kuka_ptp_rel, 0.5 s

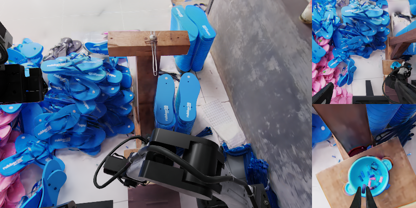R joints 68 132 58 -17 29 91, 194 27 148, 43 -19 -88, -39 -92 1, 5. L joints 13 77 98 -85 6 11, 271 285 579, 45 0 -89, 1 -100 1, 92. Camera 23 41 951, 46 -9 -88, -10 -99 5

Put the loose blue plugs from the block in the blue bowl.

R: PTP_REL {A1 -2.93, A2 0.38, A3 -4.09, A4 8.15, A5 -0.69, A6 -8.98}
R: GRIP(1.9)
L: GRIP(91.8)
